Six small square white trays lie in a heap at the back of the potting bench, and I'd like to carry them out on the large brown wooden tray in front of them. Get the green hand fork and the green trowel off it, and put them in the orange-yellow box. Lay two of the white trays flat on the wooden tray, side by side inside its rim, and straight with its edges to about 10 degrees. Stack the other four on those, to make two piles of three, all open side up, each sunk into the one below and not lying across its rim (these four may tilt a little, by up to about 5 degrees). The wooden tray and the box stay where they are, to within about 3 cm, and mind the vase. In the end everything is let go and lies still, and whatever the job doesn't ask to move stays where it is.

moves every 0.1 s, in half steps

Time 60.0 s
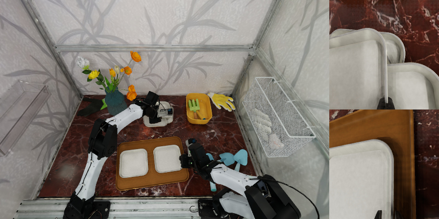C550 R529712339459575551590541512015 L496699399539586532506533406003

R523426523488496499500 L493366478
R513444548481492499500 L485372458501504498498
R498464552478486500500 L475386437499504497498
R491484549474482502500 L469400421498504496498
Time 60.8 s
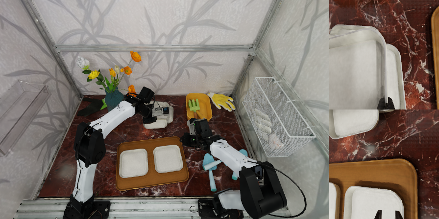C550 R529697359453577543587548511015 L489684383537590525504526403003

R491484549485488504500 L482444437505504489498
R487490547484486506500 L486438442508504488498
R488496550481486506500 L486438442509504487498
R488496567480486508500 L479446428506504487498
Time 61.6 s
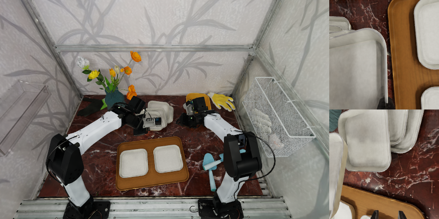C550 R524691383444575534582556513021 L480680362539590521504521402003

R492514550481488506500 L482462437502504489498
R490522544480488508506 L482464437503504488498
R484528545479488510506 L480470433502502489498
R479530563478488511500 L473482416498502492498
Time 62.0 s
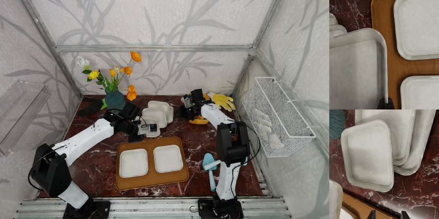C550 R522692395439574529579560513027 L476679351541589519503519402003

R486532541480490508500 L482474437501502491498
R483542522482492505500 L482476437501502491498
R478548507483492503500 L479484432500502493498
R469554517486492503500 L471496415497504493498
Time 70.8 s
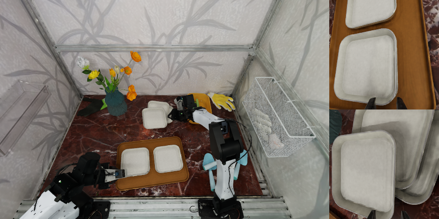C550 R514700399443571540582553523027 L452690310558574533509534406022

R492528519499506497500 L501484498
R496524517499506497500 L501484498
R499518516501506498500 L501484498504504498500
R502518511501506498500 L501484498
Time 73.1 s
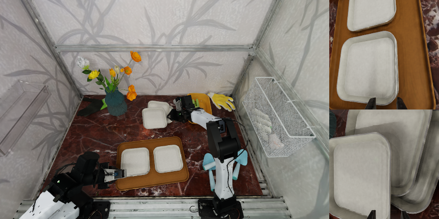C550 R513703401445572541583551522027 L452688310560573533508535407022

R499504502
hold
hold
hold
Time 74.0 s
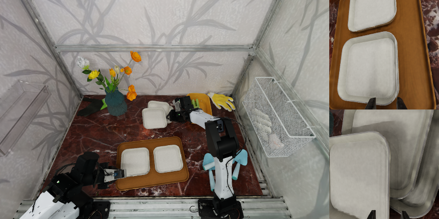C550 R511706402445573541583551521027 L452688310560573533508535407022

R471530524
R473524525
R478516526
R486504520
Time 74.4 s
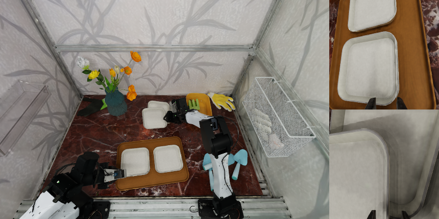C550 R507712405445573540583551521027 L452688310560573533508535407022

R494496515
R500496507
R501496506
R499496504502500501474
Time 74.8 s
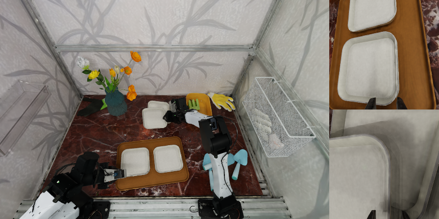C550 R507712405445573541583551522019 L452688310560573533508535407022

R499496504502500501474
R499496504502502501490
R499496504
R499496504
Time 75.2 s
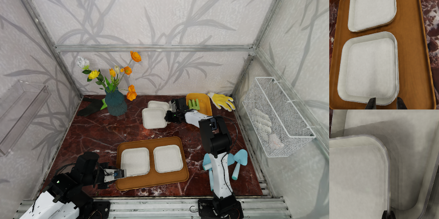C550 R507712406445573541583551521003 L452688310560573533508535407022

R501496503
R502472501 L490498522501500503500
R503448499 L481494545503500507500
R506420492 L474492570503500509500
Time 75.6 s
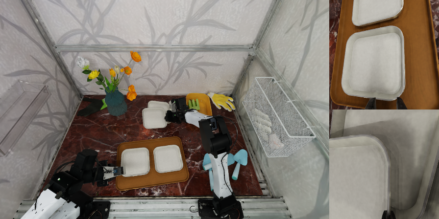C550 R507711405446573541584551520003 L449688314556575535511535407022

R509392487 L477486576506508509500
R513368485 L480480583512512508500
R510378490507498505498 L491480559514514505500
R525392474503500499498 L496478563514514505500
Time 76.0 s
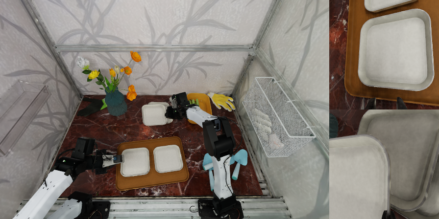C550 R507700404446573541584551520003 L445688325552579534508534406022

R540416452496500492498 L495480572514512505500
R555426433489500485498 L489478591514508507500
R550438444492498487498 L492484572511506505500
R557450437492498487498 L500488570512506508500
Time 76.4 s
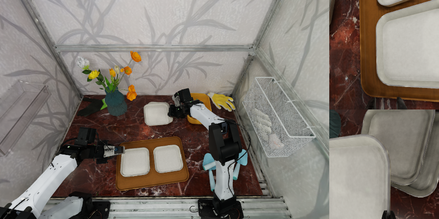C550 R512692398450578537586548517003 L443687335550580534504537407022

R562462431491498484498 L504488575513504509500
R571466418488500482498 L508486595514502512500
R559466431490500486498 L503492577509500511500
R554468428490498486498 L513496574511500512500
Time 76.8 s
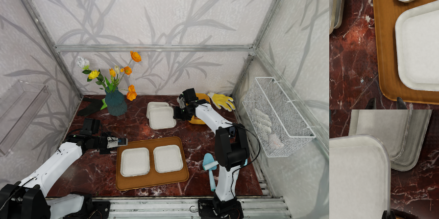C550 R520689390455583534589543514003 L444686346547581536502539408022

R554474421490498483498 L523496576510500514500
R563478405485498480498 L531500589510500517500
R551476421489498485498 L523500573508498513500
R544476418489500485498 L526502568509494511500
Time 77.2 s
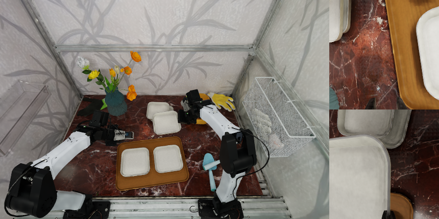C550 R527686380462588529593536512003 L449686357543582538496543410022

R539484408485500483498 L537504566508494513500
R538490391483500479498 L552506577508494513500
R532486410487500484498 L538508562505492511500
R517488408487498484498 L536508561506490509500
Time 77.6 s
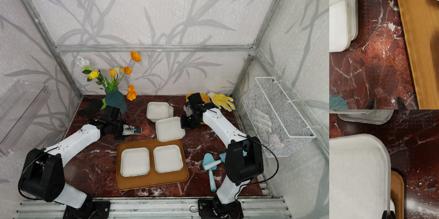C550 R532685369470592524595529509003 L457686366539583539492545411022

R508494404484500482498 L543506561505490511500
R503502389480502479498 L561508571507492512500
R505498407482504483498 L547510556506492509500
R509502409484506484498 L540514554505490511500
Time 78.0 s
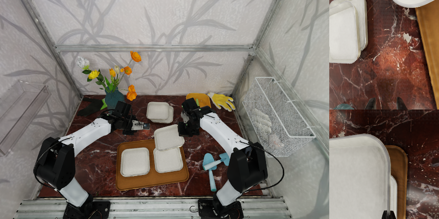C550 R529685357477596517597521509003 L466687373535584541489547413022

R509508409484508482498 L544512556505490511500
R503516396481506478498 L556512570507490512500
R505510414485506483498 L544516549503492509500
R514520437495506494498 L539526546501492513500
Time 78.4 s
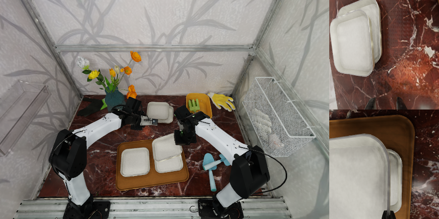C550 R527688345485598510599514509003 L475687382531584545488551415022

R523534455504508505498 L539528549501490513500
R520544463509506511498 L550530561503490514500
R509526480511504512498 L537532542499492512500
R499516497511504515498 L525544531498492511500
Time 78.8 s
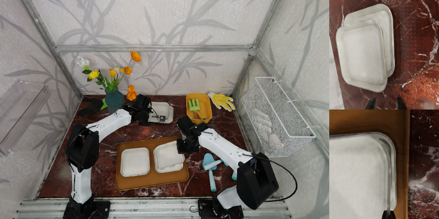C550 R530696339484598512599515507003 L483689390527584547486552416022

R498510503511502515498 L514548526496492509500
R501514498510502514498 L516550530497492508500
R503512495508502513498 L514550529498492506500
R501504496507500512498 L511542520498494506500
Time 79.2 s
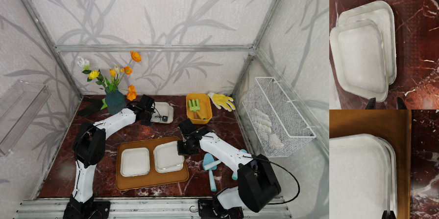C550 R530700339481597515598518507003 L485694393525585547485551415022

R499496497505500511498 L510534517499494504500
R498490496503500509498 L509528518
R500490493503500507498 L508530517
R502490489 L508534517
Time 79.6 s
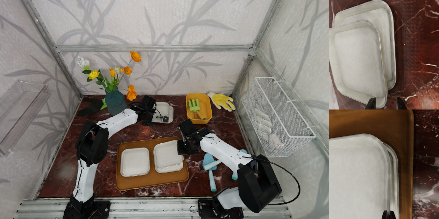C550 R529700341479596518598520507003 L486697395523585547485551415022

R505492486 L508534517
R506492487 L509532518
R506492487 L508526517
R505492486 L507520514
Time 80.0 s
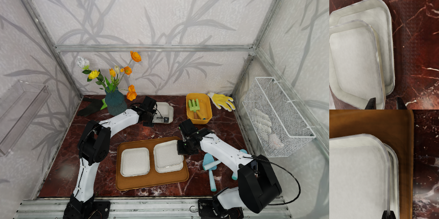C550 R529700341479596518598521507003 L486700395523586546484550415022

R505492486 L505518513
R505492486 L505516511
R506492487 L505516511
R506492487 L503516509
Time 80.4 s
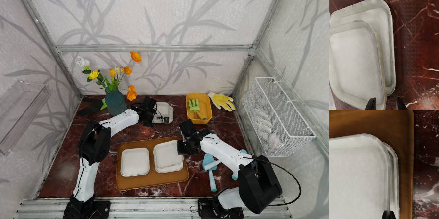C550 R529700341478596518598521507003 L486699396523585547485551415022

R505494489 L503516509
R505496489 L503516509
R505498489 L503516509
R505498489 L503516509
R505498489 L504516508
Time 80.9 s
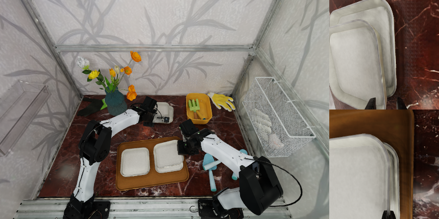C550 R529700340478596519597521507003 L487701396522585547485551415022

R505498489 L502512504
R505498489 L501504503
R504498491
R503498492
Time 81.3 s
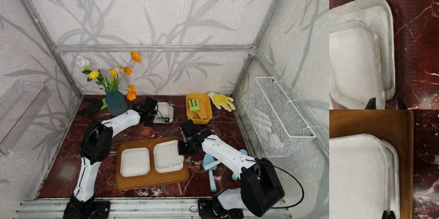C550 R529699340477595519597522507003 L487702397522585547486551415022

R502500494
R502502497
R502502497
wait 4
R501516498499500502498 L501500506496500492500
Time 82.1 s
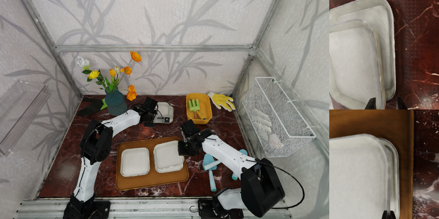C550 R529699339477596518597523507003 L487702397522585547486551415022

R499528497502500504498 L500502510492500487500
R497538501504500508498 L505506513485502480500
R490536508509500511498 L502512516478502473500
R481526521516500516498 L503524514477502477505
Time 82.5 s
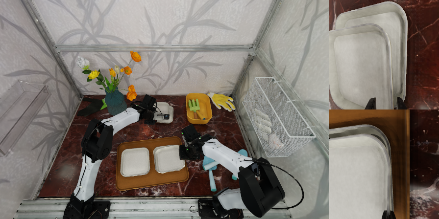C550 R531707336475595516597524506003 L488701401529584545491549413023

R475520529521500519498 L506534509477504480505
R478520529523500520498 L516542501482506488500
R481522528524500521498 L521544497486506493500
R484518528523502520498 L513532495489504495500
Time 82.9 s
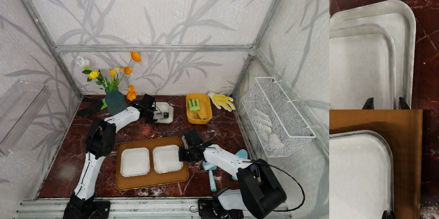C550 R528711338466592522594533508003 L489705404534585541494545411027

R485514526522500517498 L508518491492504497500
R489508524518500510498 L505506489493504495500
R494504520512500503498 L504502491495504497500
R499502516507502500520 L504502491495502497474
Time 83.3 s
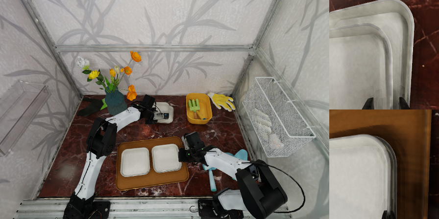C550 R526713340459587528591539510005 L489707404534585539494544410019

R501502513506502499520 L504502491495502497474
R501502513507502497515 L504502491495504497489
R508508506502502494500 L503502492495504497500
R508508506502502494500 L504502491495504497500
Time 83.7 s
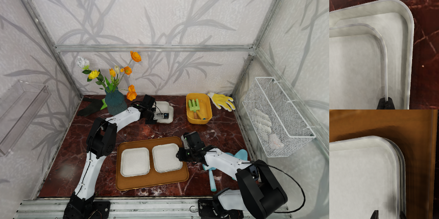C550 R525712340457586530590541511021 L490707403534585539494544410003

R508508506502502494500 L504502491497504498500
R516486498502502494500 L495482479
R524464492502502494500 L488462465
R524456497506498492500 L477442448
R516452508508490491500 L469420435
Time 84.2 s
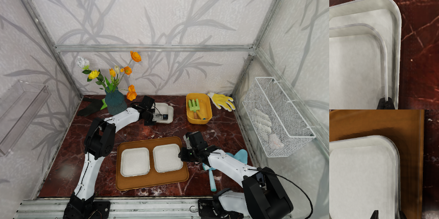C550 R528708339459586531591540511021 L487707399533587537494541409003

R505456518510486490500 L466400433
R504470515507488490500 L477408453502504494498
R498480521509482487500 L470420448499502497498
R495486528513478485500 L461442437494500501498
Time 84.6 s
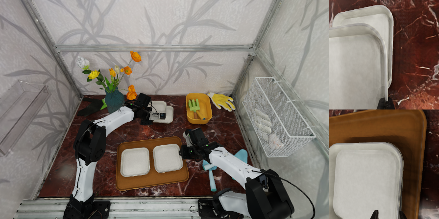C550 R528704341460586531591537517021 L484696394534586538494543410003

R490486539516474484500 L447454418488498504498
R491488535515478486500 L455458431491498503498
R489490538515476486500 L453454434493498503498
R486490541516474484500 L448456431493496503498
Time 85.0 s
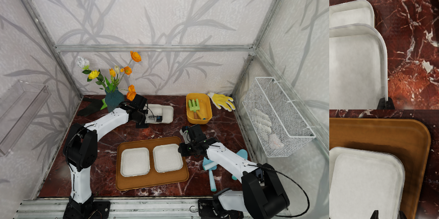C550 R527703346462587531591529530021 L478692383531589534493537407003

R482488548518472484500 L437464418489496505498
R486490539516476487500 L447466435492496504498
R486490539517476485500 L449464433494496505498
R483490542517474485500 L449470426493494507498
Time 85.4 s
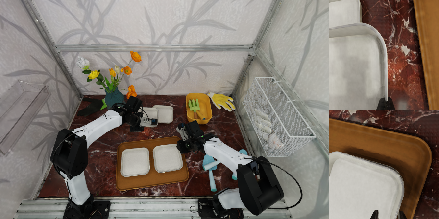C550 R526702351463587532589523540021 L473688375529590531494534406003

R480488551518470484500 L441474409490494508498
R482490541516476487500 L451474426491496506498
R483490539516474487500 L458472423491496506498
R481492538517474485500 L461478418490496508498
